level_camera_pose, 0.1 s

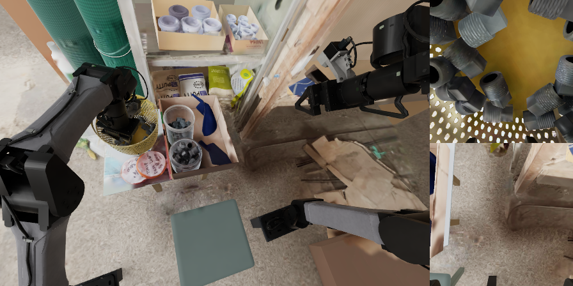R 317 315 306, -14 88 45, 95 -1 31, 92. L -224 560 280, -10 99 -10, 97 8 -23, 36. Camera 623, 14 88 45, 99 -16 0
R579579326486588545595499531092 L444640320490599490597508477036

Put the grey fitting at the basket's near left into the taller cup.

L442644317484597483597512479035
